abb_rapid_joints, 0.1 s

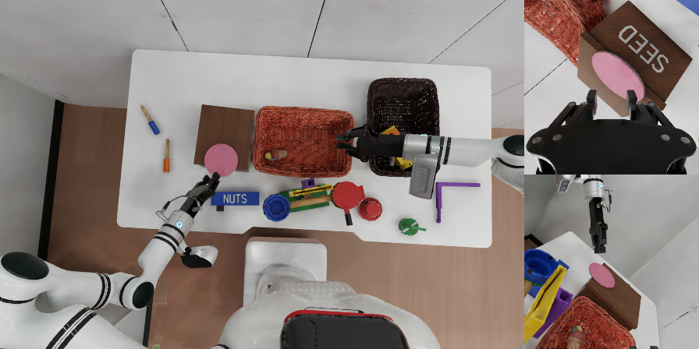R joints 59 68 12 54 7 59 -159, 419 -67 252, 13 87 -47, 75 22 63, 16. L joints -44 -51 29 -122 62 61 -201, 318 260 171, 72 -31 -62, -20 76 -62, 32. Camera 275 115 955, 8 1 -100, 5 -100 -1
T_ROB_R: MoveAbsJ [58.6,68.4,12.4,53.8,7.5,58.8,-159.2], vmax, fine, tool0;
T_ROB_R: g_MoveTo 15.8;
T_ROB_L: MoveAbsJ [-43.8,-51.2,29.1,-121.8,62.1,61.0,-200.6], vmax, fine, tool0;
T_ROB_L: g_MoveTo 31.7;

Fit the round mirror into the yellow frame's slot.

T_ROB_R: g_MoveTo 15.7;
T_ROB_L: MoveAbsJ [-31.4,-58.5,27.7,-116.7,70.1,71.2,-203.4], vmax, fine, tool0;
T_ROB_L: g_MoveTo 30.6;
